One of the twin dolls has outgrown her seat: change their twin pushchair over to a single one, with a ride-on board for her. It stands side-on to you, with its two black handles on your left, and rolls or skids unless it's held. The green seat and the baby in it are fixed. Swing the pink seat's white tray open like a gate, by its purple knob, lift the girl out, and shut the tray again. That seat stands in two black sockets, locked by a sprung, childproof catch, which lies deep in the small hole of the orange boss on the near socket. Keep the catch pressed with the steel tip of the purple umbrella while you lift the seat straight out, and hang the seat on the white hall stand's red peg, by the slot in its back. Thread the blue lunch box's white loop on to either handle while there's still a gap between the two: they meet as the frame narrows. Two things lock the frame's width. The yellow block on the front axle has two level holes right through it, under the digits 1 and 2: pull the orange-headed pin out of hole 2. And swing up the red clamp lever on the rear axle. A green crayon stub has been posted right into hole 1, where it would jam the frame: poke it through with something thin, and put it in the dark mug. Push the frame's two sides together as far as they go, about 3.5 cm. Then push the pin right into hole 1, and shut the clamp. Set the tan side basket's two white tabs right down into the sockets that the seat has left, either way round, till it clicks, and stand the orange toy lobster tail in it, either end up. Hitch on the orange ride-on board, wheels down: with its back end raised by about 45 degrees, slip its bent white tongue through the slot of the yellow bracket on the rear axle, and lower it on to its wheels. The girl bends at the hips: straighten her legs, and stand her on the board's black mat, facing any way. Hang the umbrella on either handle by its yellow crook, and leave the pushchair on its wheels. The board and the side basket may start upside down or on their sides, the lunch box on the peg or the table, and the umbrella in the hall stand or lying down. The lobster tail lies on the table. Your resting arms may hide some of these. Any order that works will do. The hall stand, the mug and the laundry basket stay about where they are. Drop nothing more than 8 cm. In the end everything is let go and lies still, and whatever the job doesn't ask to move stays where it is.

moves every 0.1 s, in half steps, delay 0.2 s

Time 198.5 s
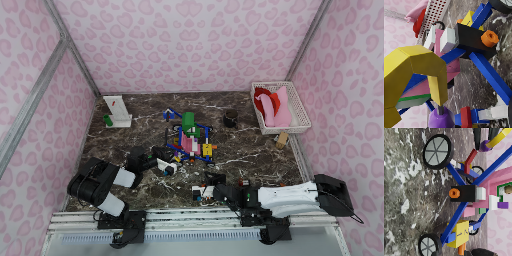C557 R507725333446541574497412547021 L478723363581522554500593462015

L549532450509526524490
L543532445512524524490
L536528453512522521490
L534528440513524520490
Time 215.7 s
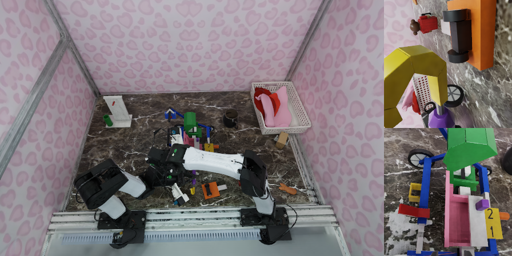C557 R486707362518560578596471501021 L501733333591534523465594501015

R494492502502500506500 L499504498
R493492501502500506500 L499504498
R494492502502500506500 L499504498
R494492502502500506500 L497504500
R493492501502500506500 L497504500
R493492501502500506500 L499504498
R494492502502500506500 L499504498
R494492502502500506500
R493492501502500506500 L497504500
R494492502502500506500
R494492502502500506500 L499504498
R494492502502500506500 L499504498
R494492502502500506500 L499504498
R494492502502500506500 L499504498
R496492501 L499504498
R497492500 L499504498
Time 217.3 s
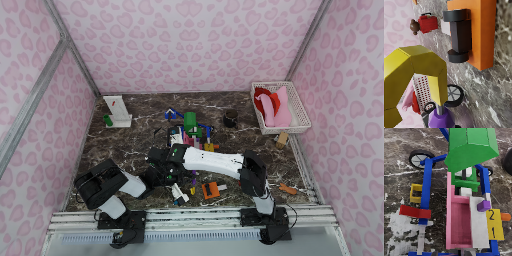C557 R486707362517560578596471501021 L501733333591534523465594501015

R500494500 L499504498
R500494500 L497504500
R500494500 L497504500
R500492500 L497504500
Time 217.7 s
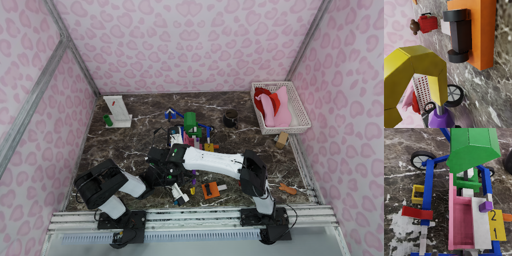C557 R485707362517560578596472501021 L501733333591534523465593501015

R500492500 L499504498
R500492500 L499504498
R500492500 L499504498
R500492500 L499504498
R500492500
R500492500
R500492500
R500492500
R500492500
R500492500
R500494500
R500492500
R500492500
R500494500
R500494500
R500494500
R500492500
R500494500
R500492500
R500494500
R500494500
R500492500
R500494500
R500494500
R500494500
R500494500
R500494500
R500494500
R500494500
R500494500
R500496500
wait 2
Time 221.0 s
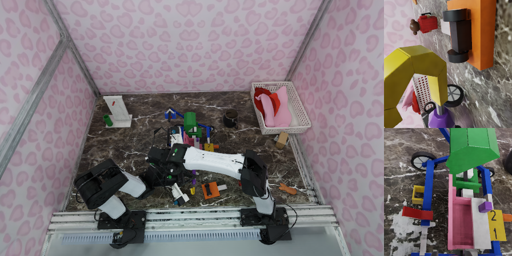C557 R485707362516560578596473501021 L501733333591534523465593501015

hold
R501504507
R501510514
R502516519
R505520519
R503518513
R502516512
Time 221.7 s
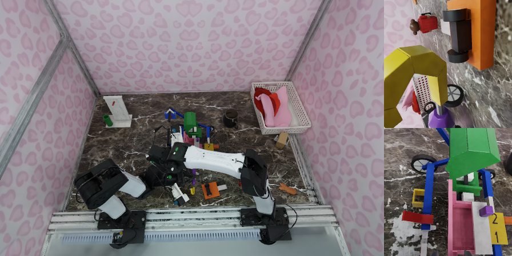C557 R486707364516560578596474500021 L501733333591534523465593501015

R500516513
R502518512
R503518510
R501516507
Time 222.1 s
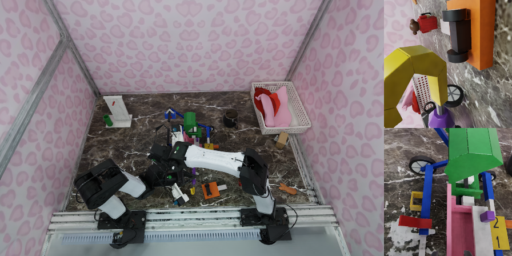C557 R486709366516559579596474500021 L501733333591534523464593501015

R501514504
R501512502
R500512500
R502512499
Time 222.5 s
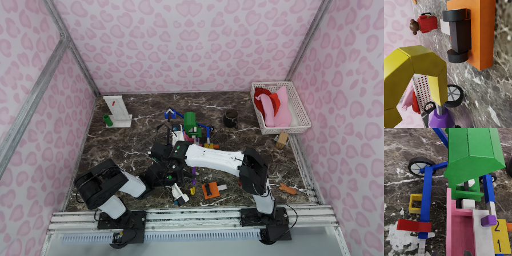C557 R486709367516559579596474500021 L501733333591534523464593501015

R502512499
R502512499
R502512499
R502512499
R502512499
R502510499
R502508499
R501506502
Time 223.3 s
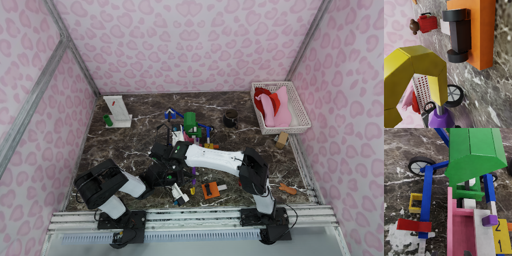C557 R486710367516560579596474500021 L501733333591534523464593501015

R500504500
hold
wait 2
R500502500500500503479
R500500500500500503479
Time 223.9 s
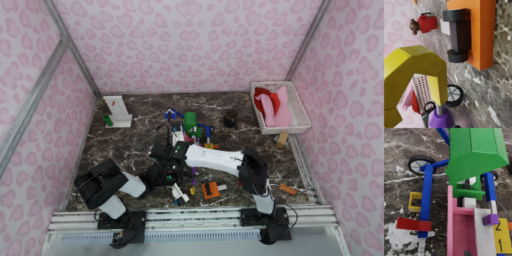C557 R486710367516560578596473501021 L501733333591534523465593501015

R500500500500502503495
hold
hold
hold
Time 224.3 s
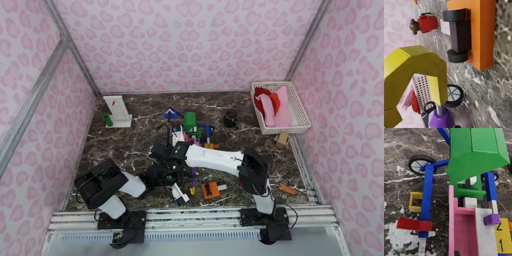C557 R486711367516560578597474501004 L501733333591534523465593501015

L501500504
L502498512
L503498516
L504498520501498502490
L504498520
L504498517
L503500516
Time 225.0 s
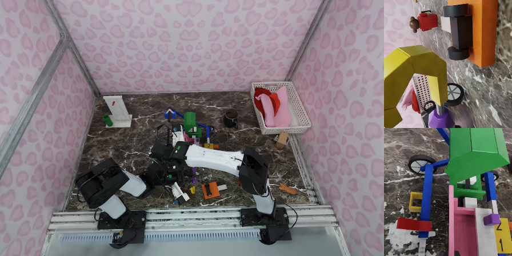C557 R486711367516560578597474500004 L501733334591534523465594500015

L503500516
L503500516
L501498514
L501498514
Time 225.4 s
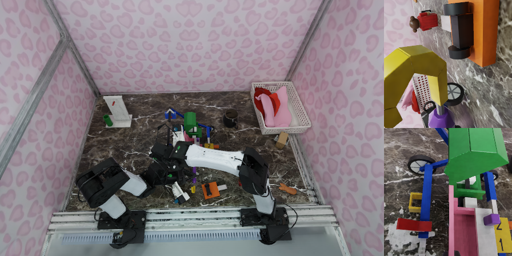C557 R486711367516560578597474500004 L502733335591534523465594500015

L501498514
L501500514
L501498514
L501498514
L501498514
L501498514
L501498514
L501498514
L501498514
L501498514
L501498514
L502500512
L500500510
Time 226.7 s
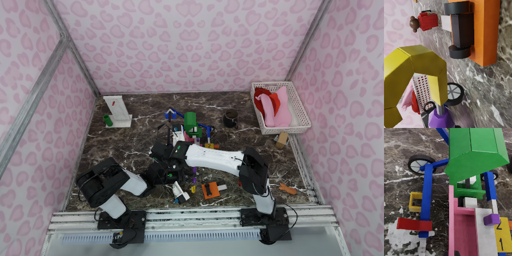C557 R486711367516560578597474500004 L502733335591534523465594500015

L500498510
L500498510
L500498510
L500500510
L500498510
L500498510
L500498510
L500498510
L500498510
R498492501 L500498510
R498486501 L502498509
R498482501 L502498509
R498480501 L502498509
